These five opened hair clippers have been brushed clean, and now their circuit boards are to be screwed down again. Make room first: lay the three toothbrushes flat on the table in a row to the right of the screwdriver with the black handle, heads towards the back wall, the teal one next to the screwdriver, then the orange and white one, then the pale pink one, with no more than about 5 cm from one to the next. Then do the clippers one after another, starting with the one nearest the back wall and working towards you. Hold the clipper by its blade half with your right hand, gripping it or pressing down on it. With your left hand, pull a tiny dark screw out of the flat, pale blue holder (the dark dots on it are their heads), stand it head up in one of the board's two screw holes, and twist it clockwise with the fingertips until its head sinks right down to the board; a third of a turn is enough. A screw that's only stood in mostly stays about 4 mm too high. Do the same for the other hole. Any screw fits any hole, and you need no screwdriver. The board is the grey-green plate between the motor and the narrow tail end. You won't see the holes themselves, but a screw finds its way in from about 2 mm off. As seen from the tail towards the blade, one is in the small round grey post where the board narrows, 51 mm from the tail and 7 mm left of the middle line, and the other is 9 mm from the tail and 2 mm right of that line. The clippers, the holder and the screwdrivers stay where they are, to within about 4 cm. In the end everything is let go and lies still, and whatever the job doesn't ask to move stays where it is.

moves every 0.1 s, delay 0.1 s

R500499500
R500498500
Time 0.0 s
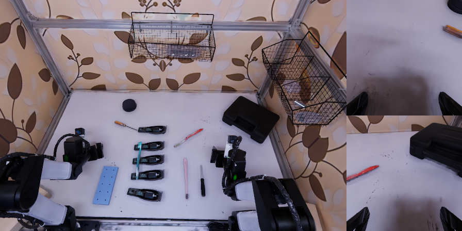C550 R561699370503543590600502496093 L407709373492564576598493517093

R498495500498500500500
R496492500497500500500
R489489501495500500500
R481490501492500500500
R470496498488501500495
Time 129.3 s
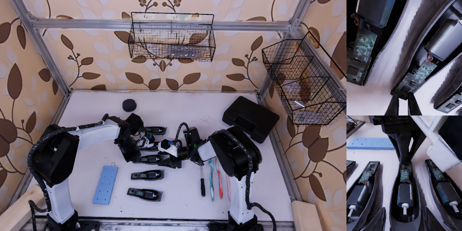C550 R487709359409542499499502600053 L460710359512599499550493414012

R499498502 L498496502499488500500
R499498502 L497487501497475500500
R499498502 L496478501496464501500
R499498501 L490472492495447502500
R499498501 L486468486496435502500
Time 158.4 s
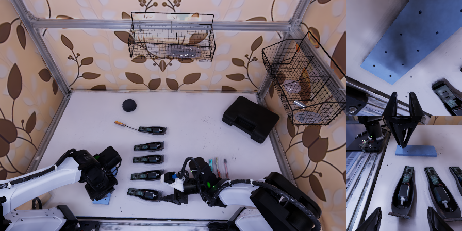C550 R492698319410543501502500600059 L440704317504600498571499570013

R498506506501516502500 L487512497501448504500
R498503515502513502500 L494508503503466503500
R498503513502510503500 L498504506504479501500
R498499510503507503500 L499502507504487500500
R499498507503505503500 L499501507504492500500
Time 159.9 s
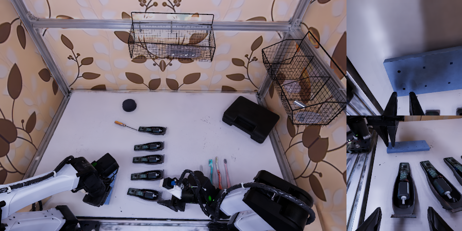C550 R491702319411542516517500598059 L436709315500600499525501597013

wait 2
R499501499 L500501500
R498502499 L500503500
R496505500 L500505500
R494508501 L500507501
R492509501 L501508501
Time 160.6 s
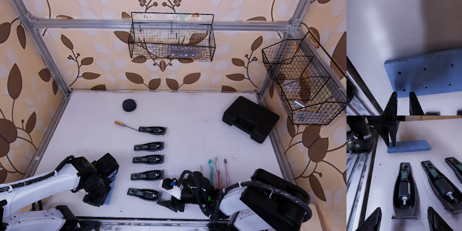C550 R491703318411543515517500599059 L436710315500600499524501597013

R491505503502502502500 L500508500
R491500504503502503500 L500507499
R491498506503502503500 L500505500
R491498507502502503500 L500504499
R491500506502501502500 L500504499
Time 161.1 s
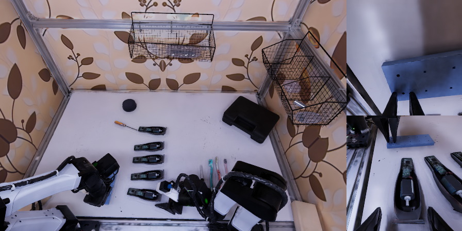C550 R489707317412544516518501598059 L436711315500600499524501597013

R490500506502501502500 L500504499
R489497506502501503500 L500503499
R491495506502501503500
R493494506502501503500
R494494505502500503500
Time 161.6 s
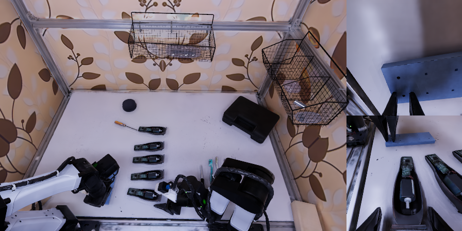C550 R488709318412544516518500598059 L436712315500600499524501597013

R495496505
R495497504
R496497503
R497497502
hold
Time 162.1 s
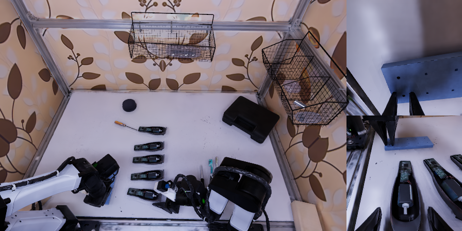C550 R486708319411542517518499598059 L436712315500600499524501597013

hold
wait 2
R500501499500500499495 L500500500500500500495
R500501499500500499495 L501500500500500500495
R501501499499500499490 L500500499500500500495
R501501500499500499490 L500500499500500500495
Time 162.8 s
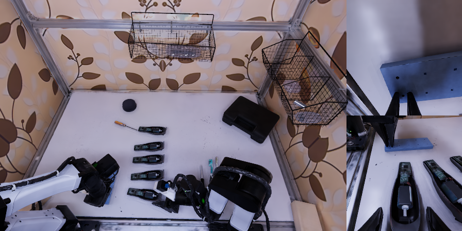C550 R486708319411542517518499598054 L436712315500600500524500597007

R501501500499500499490 L500500499500500500495
R500500499500500500490 L500500499500500500495
R500499499500500500490 L500500500500500500495
R500499500500500500490 L499500500500500500505
R501499501500500500495
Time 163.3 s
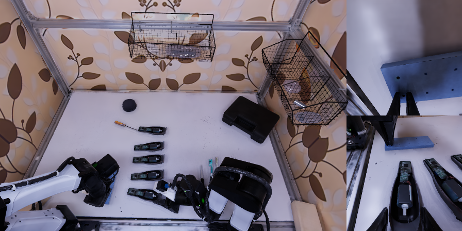C550 R486708319411543517518500598041 L436712315500600500524500597005

R500499501500500501495
R500499500500500501495 L500499499
R500499500500500501505 L500498499
L500495499
L500492500
L500479500499502499500
L501466500499505498500
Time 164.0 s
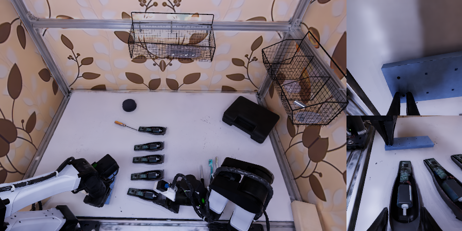C550 R486708319411543517518500598041 L435711315500600500524500597006

L522463506499510496500
L542468509499514495500
L559481511497516495500
L567490512497515494500
L570495516499513492500
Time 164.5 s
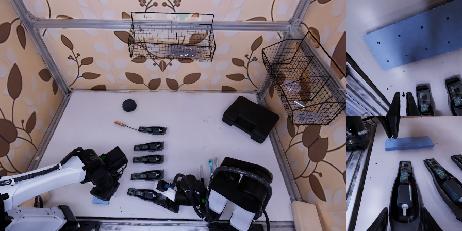C550 R486708319411542516518500598041 L447702318503600498539500592006

L574494519501513489500
L558499516501509490500
L539505510501505492500
L520505505501502495500
L513503503501501496500
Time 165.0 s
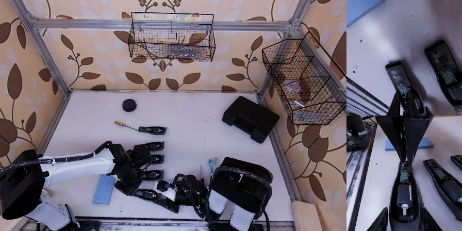C550 R486708319411542516518500598041 L466704323508600497551499586006

L510502501500501497500
L507503500
L506502500
L505502499
L505501499
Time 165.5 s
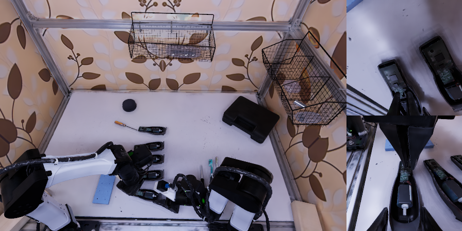C550 R486708319411542516518500598041 L468706324510600498551497586006

L505500499
L505500499
L505500499
L505499499
L504498500
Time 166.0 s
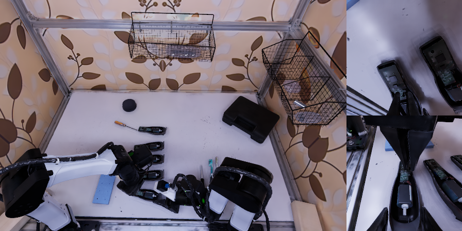C550 R486708319411542516518500598041 L468706324510599498551497586006

L503498501
L503498502
L503498502
L502498502
L502498502
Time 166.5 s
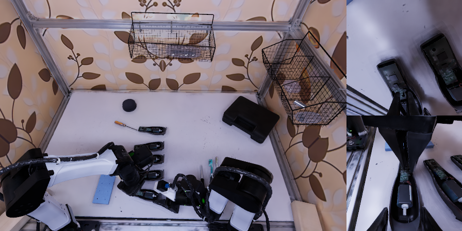C550 R486708319411542516518500598041 L469706324510599497552497586006

L501498501
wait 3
L500500499
L501502498
L501503498
L500504497
L499504498
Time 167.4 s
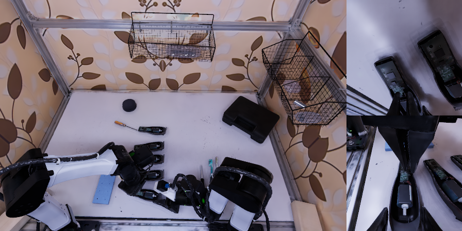C550 R486708319411542516518500598041 L470706324511599498552496585006

L498505497
L497505497
L497505497
L496505497
L496505496
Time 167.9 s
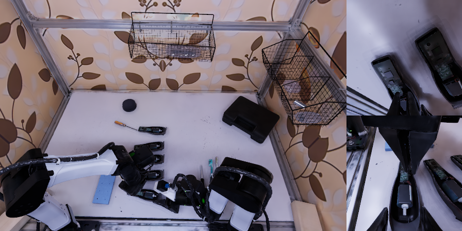C550 R486708319411542516518500598041 L470706324512599498552495585005

L496505496
L496504497
L498502499
hold
hold
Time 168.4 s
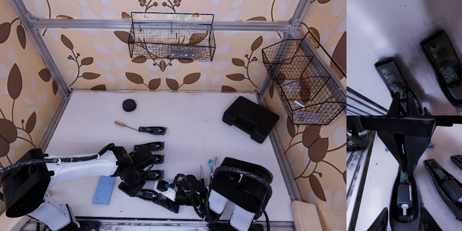C550 R486708319411542516518500598041 L470707323511599498552496585005

hold
L500503500
L501505500
L501505500
L500503500
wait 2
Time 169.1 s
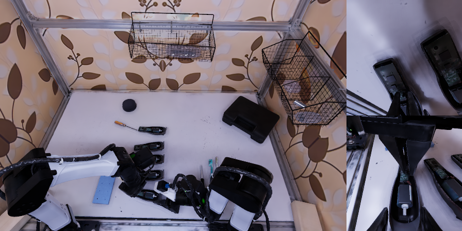C550 R486708318411542516518500598041 L470708323511599497552497586005

hold
L500502500503523500500
L500502500505547499500
L500503500508566499500
L500503500509577498500
L501503500510582498500
L501503500510585498500
